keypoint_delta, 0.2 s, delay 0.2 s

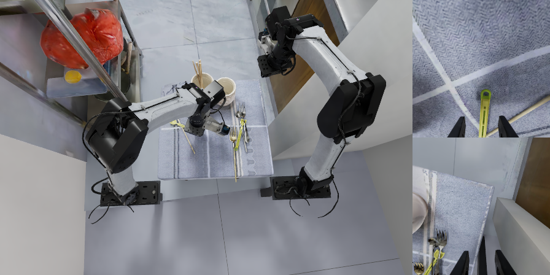R 226 667 452, -4 99 14, 96 0 29, 28. L -26 766 274, 0 100 0, -34 0 -94, 34. Camera 804, 1 96 30, 100 -1 0

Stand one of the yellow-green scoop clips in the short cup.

R500500500496500498504500501 L498501498499499502497501494
